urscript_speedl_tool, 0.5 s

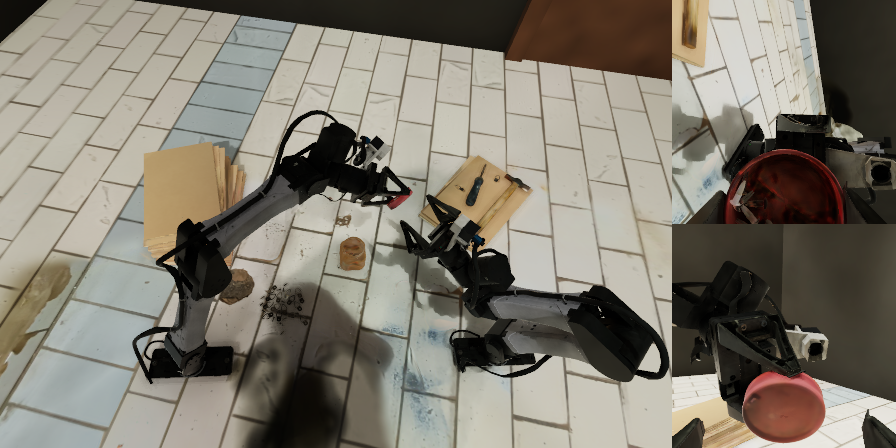R 188 673 429, -64 -45 63, 71 -1 71, 85. L 144 671 471, 93 34 -12, 29 -91 -29, 63. Camera 991, 1 86 51, 100 -1 0

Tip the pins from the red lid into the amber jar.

speedl(in_tool([-0.001, 0.000, 0.000, 0.01, 0.00, 0.01]), a=5) # right
rq_move(17) # right
speedl(in_tool([0.000, 0.000, 0.000, 0.00, 0.00, 0.00]), a=5) # left
rq_move(194) # left
